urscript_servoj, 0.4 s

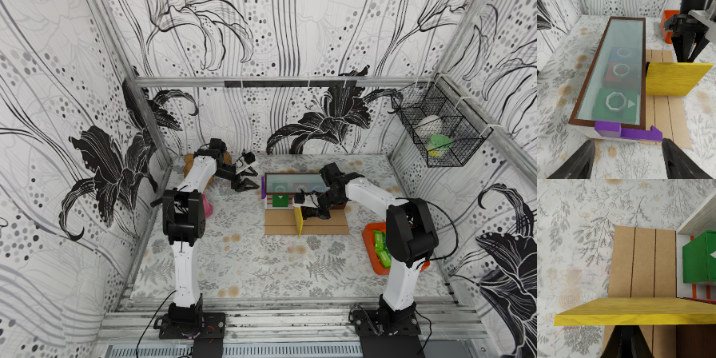R joints 20 110 81 -48 -34 -68, 345 -78 106, -1 59 -81, 100 4 3, 9. L joints -6 127 112 -59 58 69, 458 114 178, 7 -85 -52, -100 -8 1, 59. Camera -146 69 908, 64 -1 -77, -2 -100 0
servoj([0.3571, 1.9133, 1.4205, -0.8401, -0.5883, -1.1944]) # right
rq_move(231) # right
servoj([-0.1091, 2.2150, 1.9570, -1.0239, 1.0178, 1.2105]) # left
rq_move(85) # left

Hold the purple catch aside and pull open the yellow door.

servoj([0.2790, 2.1165, 1.7195, -1.2685, -0.6522, -1.6841]) # right
rq_move(237) # right
servoj([-0.0901, 1.8381, 1.6079, -0.8548, 0.5851, 1.2296]) # left
rq_move(78) # left
